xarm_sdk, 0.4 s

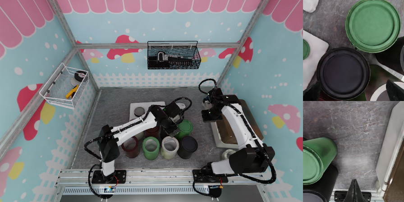R 272 -292 200, 15 0 -99, 7 -100 1, 0. L 243 -70 176, 23 -34 -91, -84 -55 0, 99. Camera -115 47 878, 63 0 -78, -1 -100 0
right.set_servo_cartesian([272.1, -292.4, 200.3, 179.4, -8.8, 4.1])
right.set_gripper_position(0)
left.set_servo_cartesian([243.4, -70.0, 175.5, -179.7, -24.4, -57.0])
left.set_gripper_position(844)

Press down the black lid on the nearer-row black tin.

right.set_servo_cartesian([221.1, -245.7, 198.3, 180.0, -10.8, 18.8])
left.set_servo_cartesian([299.6, -26.8, 197.4, -179.2, -30.7, -49.5])
left.set_gripper_position(850)
